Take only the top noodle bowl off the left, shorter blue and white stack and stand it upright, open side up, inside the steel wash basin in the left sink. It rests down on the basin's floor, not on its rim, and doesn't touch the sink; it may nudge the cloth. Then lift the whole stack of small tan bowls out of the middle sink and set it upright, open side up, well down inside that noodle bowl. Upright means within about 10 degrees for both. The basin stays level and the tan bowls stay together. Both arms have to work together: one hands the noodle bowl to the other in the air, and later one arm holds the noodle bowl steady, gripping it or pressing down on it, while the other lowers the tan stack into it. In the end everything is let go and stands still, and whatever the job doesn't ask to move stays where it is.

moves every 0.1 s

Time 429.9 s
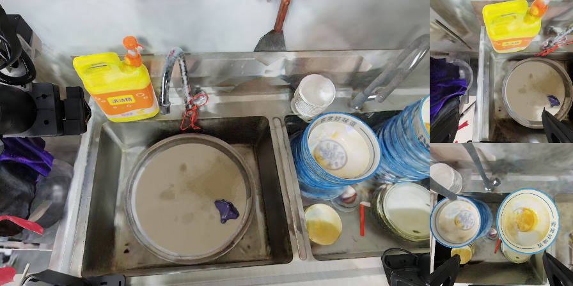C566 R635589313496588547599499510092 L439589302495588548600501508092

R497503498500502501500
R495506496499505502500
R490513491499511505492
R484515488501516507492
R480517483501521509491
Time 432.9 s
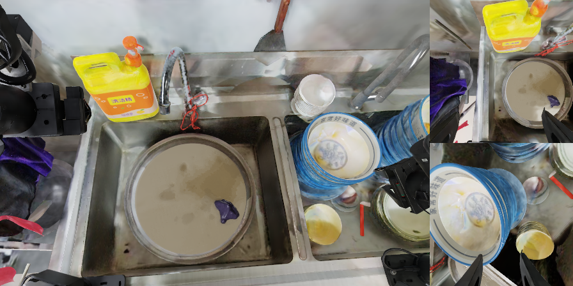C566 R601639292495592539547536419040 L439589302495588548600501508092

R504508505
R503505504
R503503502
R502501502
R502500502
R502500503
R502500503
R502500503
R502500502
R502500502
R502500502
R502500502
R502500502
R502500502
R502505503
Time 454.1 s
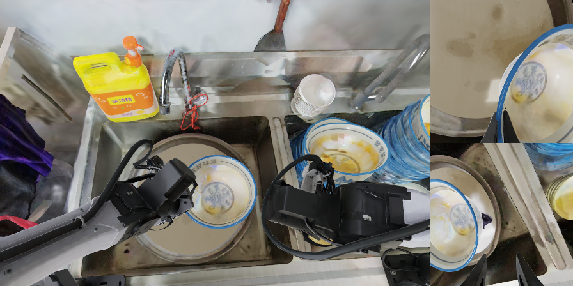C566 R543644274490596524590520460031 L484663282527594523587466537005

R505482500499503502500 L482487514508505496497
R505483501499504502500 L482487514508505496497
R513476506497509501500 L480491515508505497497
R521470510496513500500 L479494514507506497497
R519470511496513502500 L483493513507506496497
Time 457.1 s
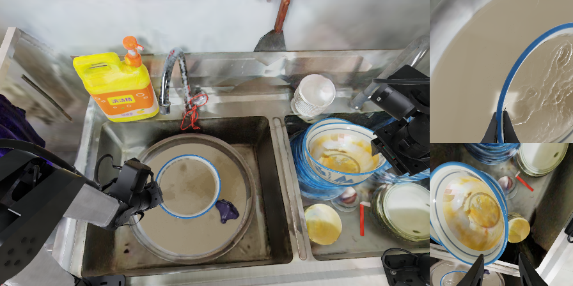C566 R596627298516599500543493410037 L463691293527591532588464530005

R508506496 L502504491497502499497
R506505496 L501504490497502499497
R506505496 L501504490497502499497
R506505496 L501504490497502499497
R506505496 L501504490497502499497
R505504496 L501504490496502499497
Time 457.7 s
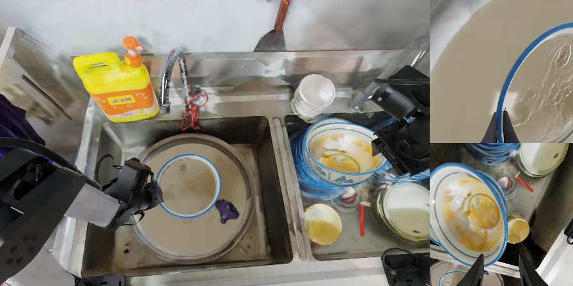C566 R597628298516599500544493410037 L463691293527591532588463529005

R505504496 L501504490496502499497
R504503497 L501504490497502499497
R504503497 L501504490497502499497
R503503497 L501504490496502499497
R503503497 L501504490496502499497
R503503497 L501504490497502499497
R503503497 L501504490497502499497
R503503497 L501504490497502499497
R503503497 L501504490497502499497
R502502497 L501504490496502499497
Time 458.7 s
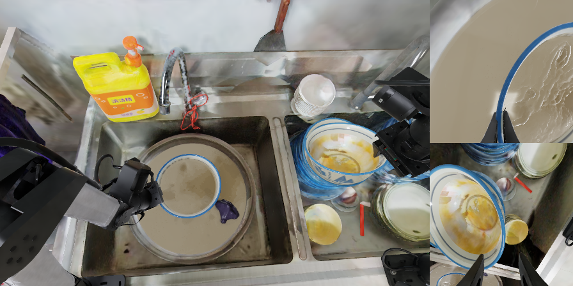C566 R598628297517599499544492411037 L463691293527591532588463529005

R501501498 L501504490496502499497
L501504490497502499497
L501504490497502499497
L501504490496502499497
R500506499 L501504490496502499497
R501510499 L501504490497502499497
R503515499500500499493 L501504490497502499497
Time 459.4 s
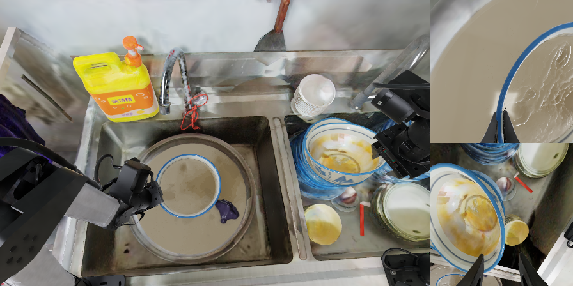C566 R598631297516599499544492411036 L463691293527591532588463530005

R504515499500500499493 L501504490497502499497
R504514499 L501504490496502499497
R503509499 L501504490496502499497
R503507500 L501503490497502499497
R503507501501500499500 L501503490497502499497
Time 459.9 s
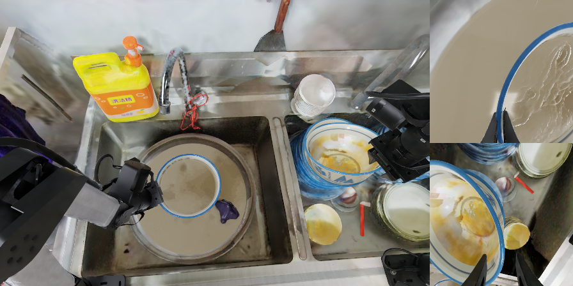C566 R599636297516599499544492411031 L463691293527591532588463530005

R503508500 L501504490496502500497
R503507500 L501504490497502499497
R503506501 L501504490497502499497
R503506501 L501504490496502500497
R503504501 L501504490496502500497
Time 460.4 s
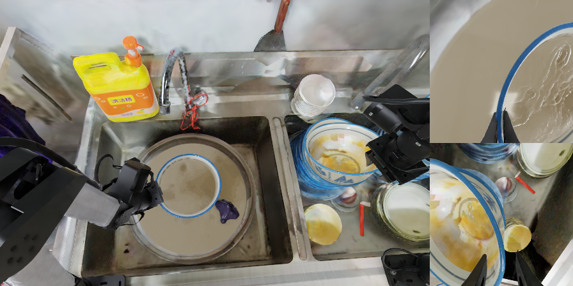C566 R599639296516599499544492411031 L463691293527591532588463530005

R503502501 L501503490497502499497
R502500501 L501503490497502499497
R502500501 L501504490497502500497
R502500501 L501504490497502500497
R502500501 L501504490497502499497
R502500501 L501503490497502499497
R502500501 L501504490496502500497
L501504490496502500497
L501503490497502499497
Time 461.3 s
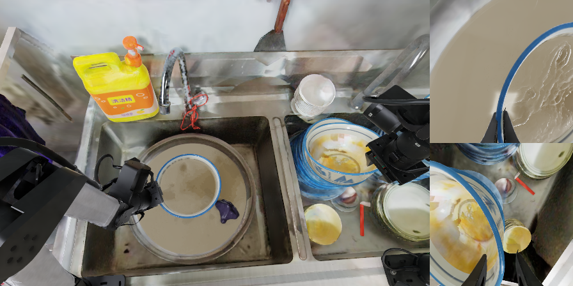C566 R600639297517599500544492411031 L463691293527591532588463530005

L501503490497502499497
L501504490497502500497
L501504490496502500497
R500500500500500500469 L501504490497502499497
R500500500500500500469 L501503490497502499497
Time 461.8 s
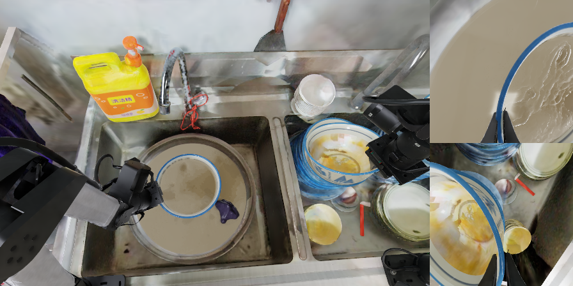C566 R600639297517599500544492411007 L463691293527591532588463529005

R500500500500500500491 L501504490496502500497
R499499500500500500495 L501504490496502500497
R499499501501500500495 L501503490497502499497
R499499501501500500495 L501503490497502499497
L501504490497502500497
L501504490496502500497
R499497502501500501495 L501504490496502499497
R498494504502500501495 L501503490497502499497
R496489507504500502495 L501504490497502500497
R494485511506500504495 L501504490496502500497
R493484512509500505495 L501504490497502500497
R493484512511500506495 L501503490497502499497
R495488509513500506495 L501504490497502499497
R497494506513500506495 L501504490497502500497
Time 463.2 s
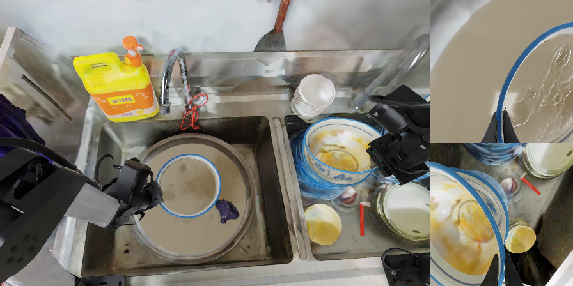C566 R599638298513599506545500410006 L463691293527591532588463529005

R500499504513500505495 L501504490496502500497
R501500503513501504495 L501504490496502500497
R499499505514501505495 L501503490497502499497
R497497507515501505495 L501503490497502499497
R495497508515501506495 L501504490497502500497
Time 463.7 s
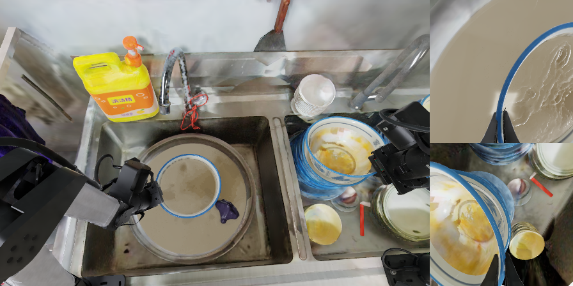C566 R601643297508598518544513411006 L463691293527591532588463529005

R495498509515501506495 L501504490497502500497
R495498509515501506495 L501504490497502499497
R495498509516502506495 L501504490497502500497
R494497509516502506495 L501504490496502500497
R494497510515502506495 L501504490497502500497
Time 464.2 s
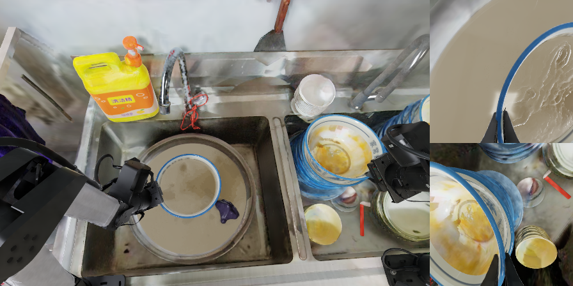C566 R601648296501595530544527414006 L463691293527591532588463529005

R495498511515502506495 L501503490497502499497
R495499511515502506495 L501503490497502499497
R495498509512502504495 L501504490496502500497
R496497507509502503495 L501504490496502500497
R495493508507502503495 L501503490497502499497
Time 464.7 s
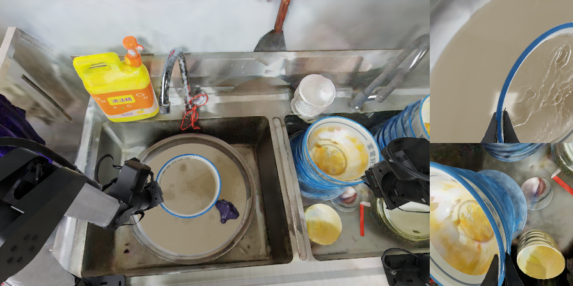C566 R601653296498593537543534417006 L463691293527591532588463529005

R495492508506503502495 L501503490497502499497
R496494507505502501495 L501504490497502500497
R497496506504502501495 L501504490496502500497
R498497505503502501495 L501504490496502500497
R498499503502502500495 L501503490497502499497
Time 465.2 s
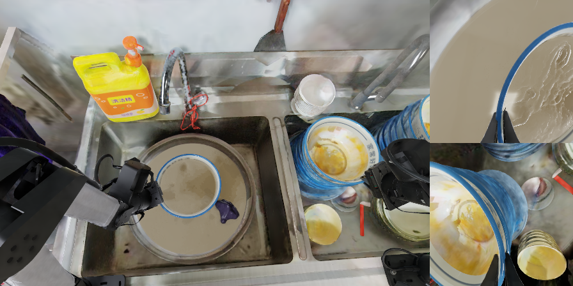C566 R601653296498592538543535417006 L463691293527591532588463529005

R499501502 L501503490497502499497
R499501502 L501503490497502500497
R499500502 L501504490497502500497
R499500502 L501504490497502499497
R499499502 L501504490497502500497
R499499502 L501504490496502500497
R499499502 L501503490497502500497
R499499502 L501503490497502499497
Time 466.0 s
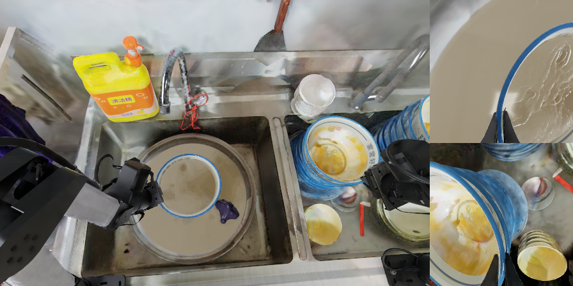C566 R601654296498592538543535417006 L463691293527591532588463529005

R499499502 L501503490497502499497
R499499502 L501504490496502500497
R500499502 L501504490497502500497
R500499503 L501503490497502499497
R500499503 L501504490497502500497
R500499503 L501504490497502500497
R500498502501501499515 L501504490497502500497
